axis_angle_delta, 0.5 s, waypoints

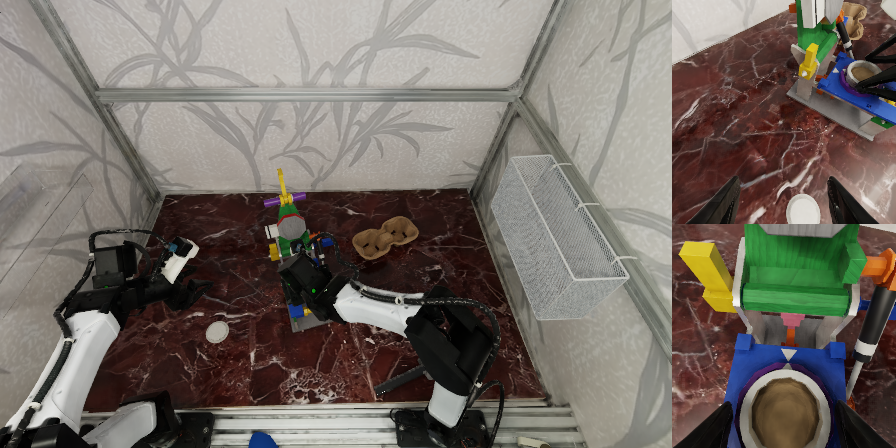R 327 10 116, 67 26 -70, 36 -93 0, 76. L 286 246 195, 59 -52 -61, -65 -76 1, 63. Camera -121 -72 892, 63 0 -78, -1 -100 0

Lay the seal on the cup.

right position: -3.7 -2.1 5.3; rotation: 0.89 0.42 0.18 14.7; gripper: 7.6
left position: -4.3 0.2 -9.9; rotation: 0.62 0.78 0.08 37.5; gripper: 7.4
